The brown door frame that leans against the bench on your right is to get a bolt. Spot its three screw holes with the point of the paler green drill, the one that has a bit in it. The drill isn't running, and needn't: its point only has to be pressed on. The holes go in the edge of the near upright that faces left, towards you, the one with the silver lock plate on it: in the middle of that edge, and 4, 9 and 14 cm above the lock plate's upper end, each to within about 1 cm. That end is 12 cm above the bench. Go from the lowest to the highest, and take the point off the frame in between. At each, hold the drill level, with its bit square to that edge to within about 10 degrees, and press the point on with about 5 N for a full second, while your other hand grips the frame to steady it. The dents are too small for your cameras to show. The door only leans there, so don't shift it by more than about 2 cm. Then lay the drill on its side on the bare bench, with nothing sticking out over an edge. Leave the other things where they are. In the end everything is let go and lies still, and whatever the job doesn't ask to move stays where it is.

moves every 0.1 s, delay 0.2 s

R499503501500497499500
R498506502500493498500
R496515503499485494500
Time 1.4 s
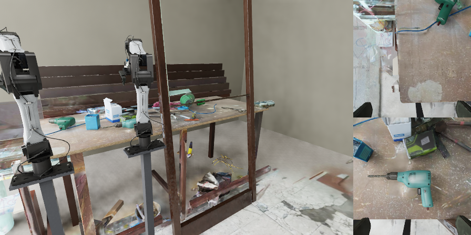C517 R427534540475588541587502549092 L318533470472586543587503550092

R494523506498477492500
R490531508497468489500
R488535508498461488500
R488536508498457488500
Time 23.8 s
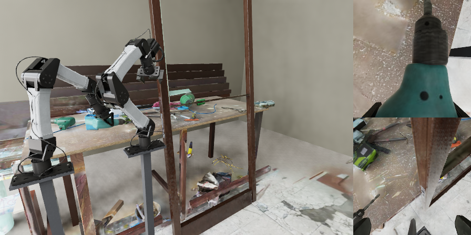C517 R464529516508572569599504485091 L406583506534589529568497427070

R499494494503501498500 L546449513517514489490
R499494494503501498500 L535455514516511490490
R498494495503500498500 L529453517516508490490
R498494495503500498500 L522448517516506490490
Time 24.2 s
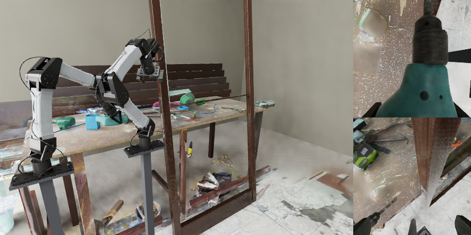C517 R464529516508572569599504485091 L416582505540588526559497420070

R497494495503500498500 L518446517516505490490
R497494495503500498500 L517445518516505490490
R498494495503500498500 L517444518516505490490
R498494495503500498500 L517444518516505490490
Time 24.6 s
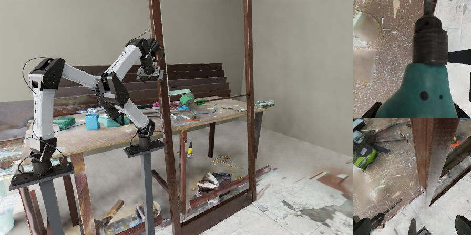C517 R464529516508572569599504485091 L418584505540588525557497418070

R498494495503500498500 L517444518516505489490
R497494495503500498500 L517444518516505489490
R497494495503500498500 L517443518516504489490
R498494495503500498500 L517444518516504489490
R498494495503500498500 L516444518516504489490
R498494495503500498500 L516444518516504490490
R497494495503500498500 L516444517516504490490
R497494495503500498500 L516444518516504490490
R498494495503500498500 L516444517516504490490
R498494495503501498500 L516444517516504490490
R498494495503500498500 L516444518516504490490
R499494495503501498500 L516444518516504490490
R498494495503500498500 L516444517516504490490
R498494495503500498500 L516444518516504490490
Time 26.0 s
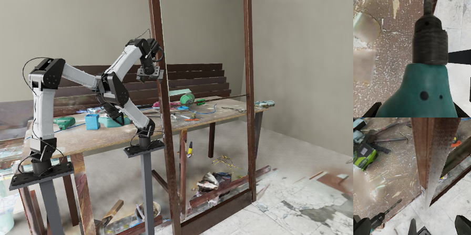C517 R464529516508572569599504485091 L418584505540588525557497418070

R498494495503500498500 L516444518516504490490
R498494495503500498500 L516444517516504490490
R498494495503500498500 L516444517516504490490
R497494495503500498500 L516444518516504490490
R497494495503500498500 L516444518516504490490
R498494495503500498500 L516444518516504490490
R498494495503501498500 L516443518516504490490
R498494495503500498500 L516443517516504490490
R498494495503501498500 L516444517516504490490
R498494495503500498500 L515445516515504490490
R499494495503501498500 L515446516515504490490
R499494495503501498500 L514446516515504490490
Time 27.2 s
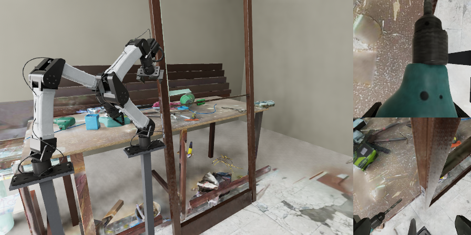C517 R464529516508572569599504485091 L419584505541588526557497418070

R498494495503500498500 L514446516515504491490
R498494495503500498500 L514446516515503491490
R498494495503500498500 L514446516515503491490
R498494495503500498500 L514446516515503491490
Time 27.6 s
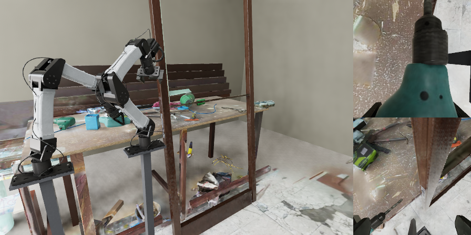C517 R464529516508572569599504485091 L419584505541587525556497417070

R498494495503500498500 L514446516515503491490
R498494495503500498500 L514446516515503491490
R498494495503500498500 L513446516515503491490
R497494495503500498500 L512449514514503491490
R497494495503500498500 L509457510511502493490
R498494495503500498500 L506464506509502494490
R498494495503501498500 L505466506509501495490
